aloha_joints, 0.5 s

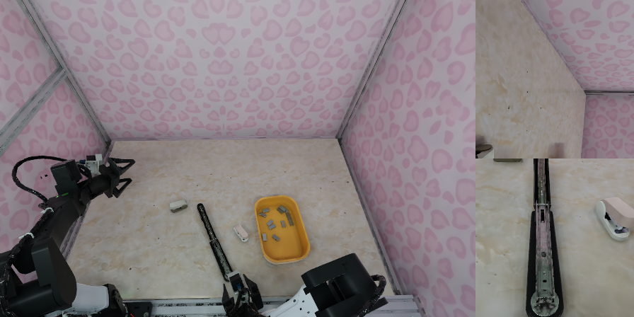R joints 109 93 33 -26 64 82, 74 -51 62, 84 32 -43, 38 -92 5, 63. L joints 20 81 52 -6 53 -47, 393 306 218, 73 -58 -36, 14 -39 91, 93. Camera -116 -56 890, 64 -1 -77, -2 -100 0
[0.353, 1.417, 0.906, -0.113, 0.920, -0.825, 0.99, 1.902, 1.621, 0.569, -0.449, 1.126, 1.428, 0.68]

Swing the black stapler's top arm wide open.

[0.353, 1.417, 0.906, -0.113, 0.920, -0.825, 1.00, 1.910, 1.613, 0.582, -0.431, 1.187, 1.432, 0.68]
